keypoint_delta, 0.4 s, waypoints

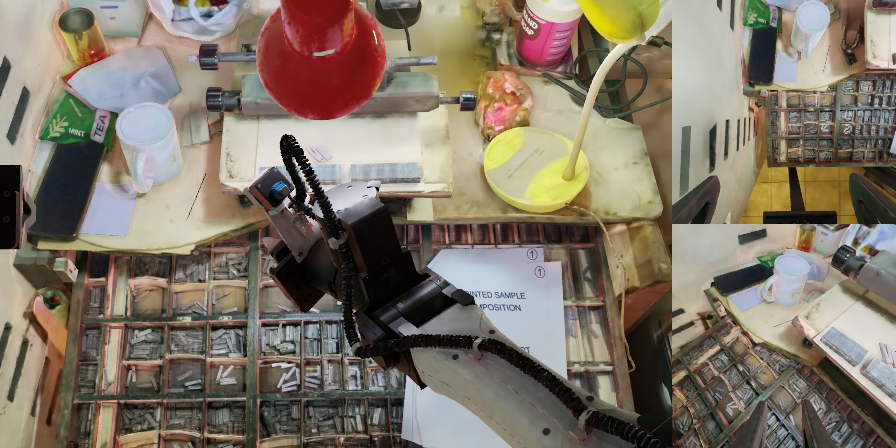R -64 660 359, -59 53 61, 67 -8 73, 24. L -324 515 304, -1 89 45, 100 0 1, 94. Camera 824, 0 87 49, 100 0 0

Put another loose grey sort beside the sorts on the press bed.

R374551482581586450568580447 L500500500505500500496500500
